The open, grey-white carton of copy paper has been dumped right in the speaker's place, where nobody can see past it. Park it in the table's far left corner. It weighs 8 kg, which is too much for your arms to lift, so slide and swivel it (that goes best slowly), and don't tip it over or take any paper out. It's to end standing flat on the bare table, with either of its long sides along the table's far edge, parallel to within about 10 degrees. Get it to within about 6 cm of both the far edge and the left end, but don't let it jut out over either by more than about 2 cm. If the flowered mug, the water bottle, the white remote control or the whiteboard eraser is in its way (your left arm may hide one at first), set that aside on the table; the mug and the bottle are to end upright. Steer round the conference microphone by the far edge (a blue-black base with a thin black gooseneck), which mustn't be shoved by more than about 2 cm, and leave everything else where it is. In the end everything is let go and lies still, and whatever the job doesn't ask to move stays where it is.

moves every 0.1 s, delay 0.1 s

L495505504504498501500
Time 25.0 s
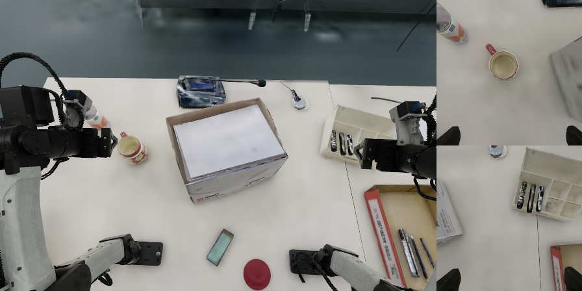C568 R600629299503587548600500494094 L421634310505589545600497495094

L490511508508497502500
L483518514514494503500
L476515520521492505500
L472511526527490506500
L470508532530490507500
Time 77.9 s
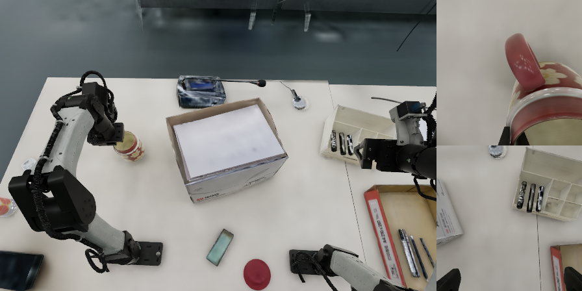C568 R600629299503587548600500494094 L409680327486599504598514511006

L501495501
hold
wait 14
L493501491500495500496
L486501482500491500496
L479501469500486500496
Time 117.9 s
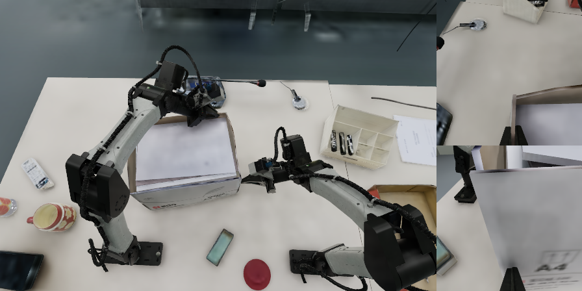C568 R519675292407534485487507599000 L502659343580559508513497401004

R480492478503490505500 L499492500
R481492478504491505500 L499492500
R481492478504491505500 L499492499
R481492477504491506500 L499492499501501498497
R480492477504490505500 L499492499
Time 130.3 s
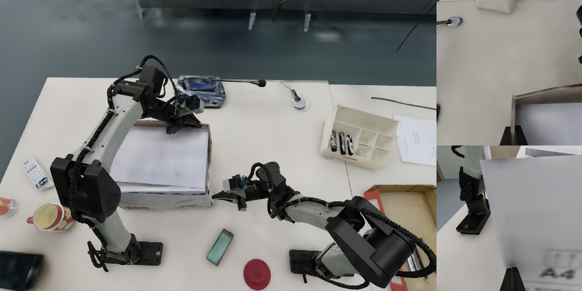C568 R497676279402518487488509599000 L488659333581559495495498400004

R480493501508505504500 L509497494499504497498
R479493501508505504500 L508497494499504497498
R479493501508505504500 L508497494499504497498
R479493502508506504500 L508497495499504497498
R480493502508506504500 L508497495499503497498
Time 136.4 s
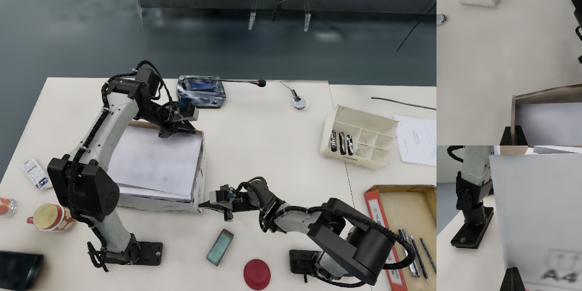C568 R486676273401514492493506600000 L484659327578562488485499401004

R478487513506508504500 L502483501501501493498
R478487513506508504500 L502483501501501493498
R478487513506508504500 L502483501500501493498
R478487514506508505500 L502483501500500493498
R478487514505508505500 L502483501500500493498
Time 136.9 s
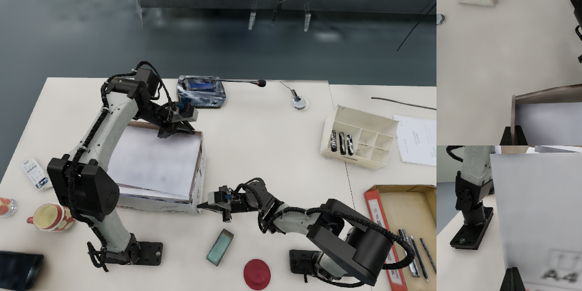C568 R485676272401514492493506600000 L483659327577562487484499401004

R478486514505509505500 L502483501500500493498
R478486514505509504500 L502483501500500493498
R477486514505509504500 L502483501500500493498
R478486514505509504500 L502483501500500493498
R478486514505509504500 L502483501500500493498
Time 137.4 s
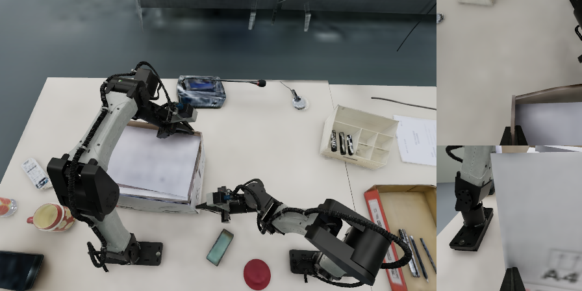C568 R484676272401514493494506600000 L482659327577563486483498401004

R478486514505509504500 L501484501500500493498
R478486514505509504500 L502484501501500493498
R478486515505509505500 L502484501501500492498
R478486515505508505500 L502484501501499492498
R478486515505508505500 L502484501501499492498
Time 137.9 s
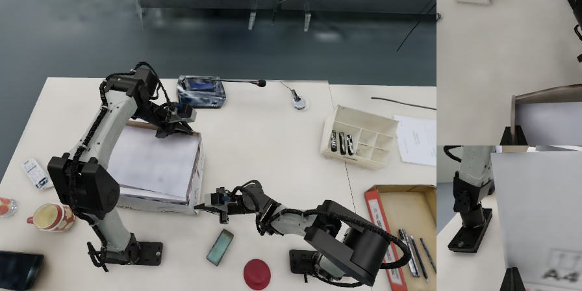C568 R483676272401514494495506600000 L482659326576563485482498402004

R478486515505509505500 L502484500501499492498
R478486515505509504500 L502484500501500492498
R478486515505509504500 L502484500501500492498
R478486515505509504500 L502484500501500492498
R478486515505509504500 L502484500501500492498
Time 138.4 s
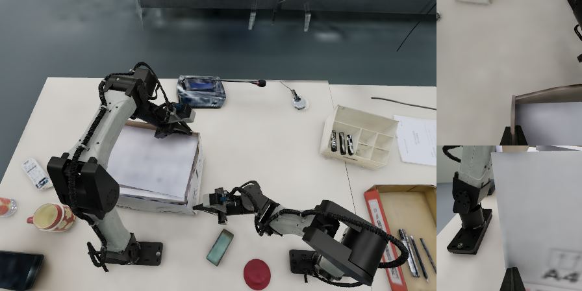C568 R482676271401514494495506600000 L481659326576563485482498402004

R478486515505509505500 L502484500500500492498
R478486515505509505500 L502484500500500492498
R478486515505509505500 L502484500500500492498
R479486515505510504500 L503484500500499492498
R479486515505510504500 L503484500500499492498
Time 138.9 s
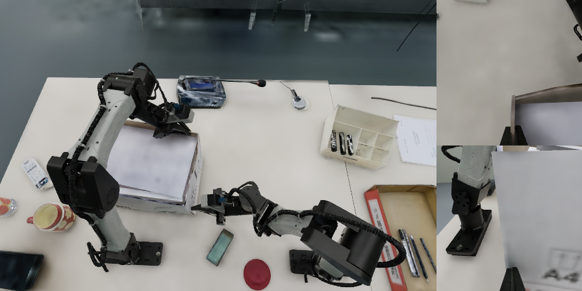C568 R481676271401514495496506600000 L480659326576563484481498402004

R479486515505510504500 L503484500500499492498
R479486515505509504500 L503484500500499492498
R479486515505509505500 L503484499500499492498
R479486515505509505500 L503484499500499492498
R479485515505509505500 L503484499500500492498
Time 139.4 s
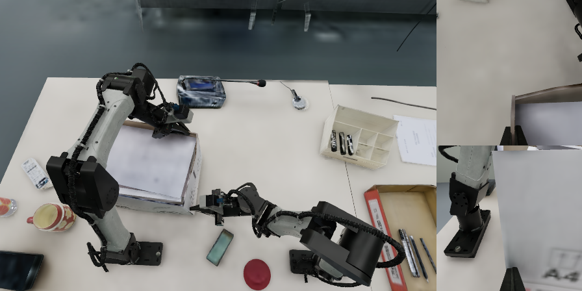C568 R480676271401515496497505600000 L479659326576563484481498402004

R479485515505509505500 L503484499500500491498
R479485515505509505500 L504484498500500491498
R479485515505509505500 L504484498500499491498
R479485515505509505500 L504484498500499491498
R479485515505509505500 L504484498500500491498
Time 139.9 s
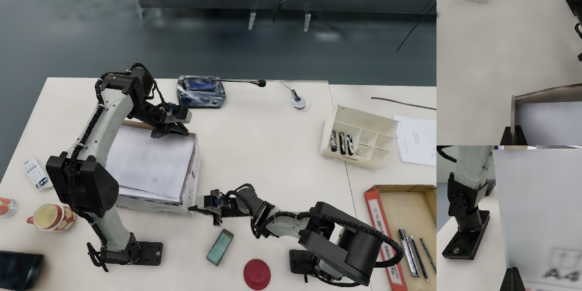C568 R479676271401515497498505600000 L478659326575564483480498402004

R479485515505509505500 L504485498500500491498
R479485515505509505500 L504485498500500491498
R480485515505509505500 L505485498499500491498
R481485515505509505500 L506485498499499491498
R482485515505508505500 L506484498499499491498
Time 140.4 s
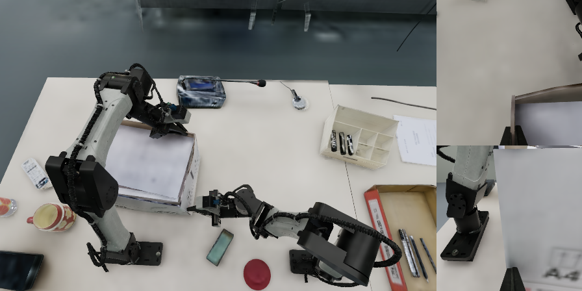C568 R478676271401515498499505600000 L477659326575564483479498402004

R482485515505508505500 L506485498499499491498
R482485515505508505500 L507485498499499491498
R482485515505508505500 L507485498499499491498
R482485515505508505500 L507485498499499491498
R482485515505508505500 L507485498499499491498
R487488511504506504500 L507485498499499491514
R492492507503504503500 L508485498499499491510
R496495504502502502500 L506488498499500493515
R499498501501501501500 L501520493494502505506
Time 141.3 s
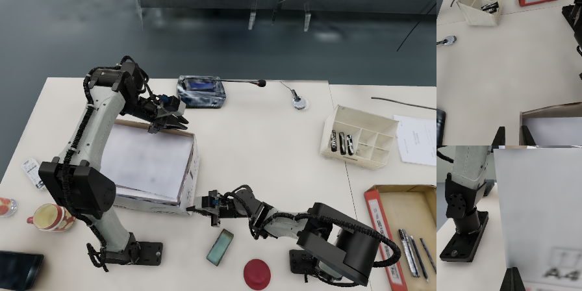C568 R477677271401515499499505600000 L479645327585552490483508402015

R500499500501500500500 L498535496493502511506
R502500499 L496534499497502514500
R506497504 L492521498502498514500
R510494511503504502500 L489509497507495513500
R521492514503507503514 L482514496504487512500
